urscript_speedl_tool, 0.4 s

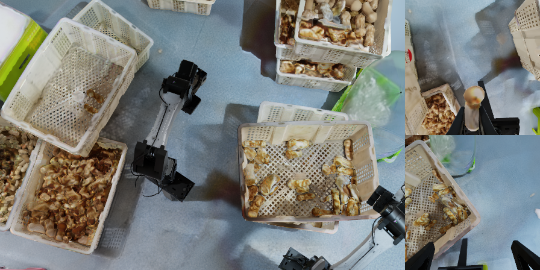R 575 1529 239, 27 89 37, 81 -1 -58, 94. L -54 1666 609, 10 99 14, 80 0 -60, 17. Camera 2209, 0 96 29, 100 0 0

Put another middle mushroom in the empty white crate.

speedl(in_tool([0.000, 0.000, 0.000, 0.00, 0.00, 0.00]), a=5) # right
rq_move(0) # right
speedl(in_tool([-0.055, -0.135, 0.010, 0.09, -0.01, -0.46]), a=5) # left
rq_move(215) # left
